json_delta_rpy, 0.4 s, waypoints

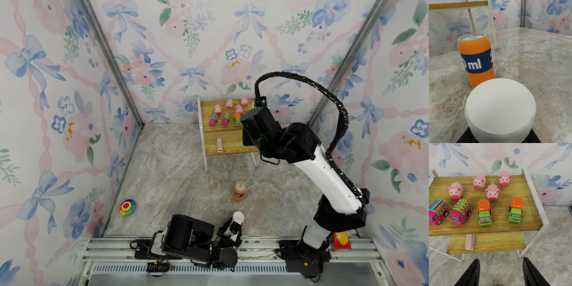R 314 -60 421, 86 4 -51, 6 -100 2, 45. L 103 -22 52, 86 -48 -15, -49 -87 -7, 37. Camera -126 75 878, 63 0 -78, 0 -100 0

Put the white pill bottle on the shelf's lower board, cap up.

{"right": {"position": {"x": 0.0, "y": 0.0, "z": -0.1}, "rotation": {"roll": 0.0, "pitch": 0.1, "yaw": 0.1}, "grip": 0.49}, "left": {"position": {"x": 78.2, "y": -40.1, "z": 126.9}, "rotation": {"roll": -2.3, "pitch": -1.4, "yaw": 16.1}, "grip": 0.00}}
